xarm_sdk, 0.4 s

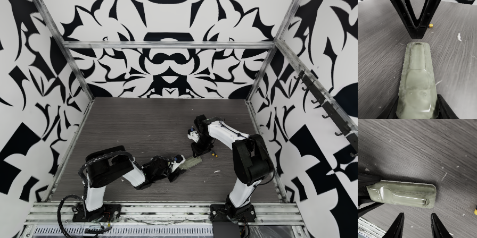R 267 -161 66, -10 18 -98, 49 -85 -21, 35. L 219 -76 16, 43 -77 -47, -87 -48 -1, 49. Camera -135 -49 871, 62 -1 -78, 0 -100 1
right.set_servo_cartesian([267.1, -161.3, 65.7, -168.1, -0.4, 30.0])
right.set_gripper_position(315)
left.set_servo_cartesian([218.5, -75.7, 15.9, -179.3, -62.0, -61.6])
left.set_gripper_position(444)

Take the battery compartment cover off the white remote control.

right.set_servo_cartesian([264.0, -157.8, 40.8, -167.9, -0.3, 31.8])
left.set_servo_cartesian([217.8, -73.8, 11.8, -178.9, -60.4, -61.9])
left.set_gripper_position(344)
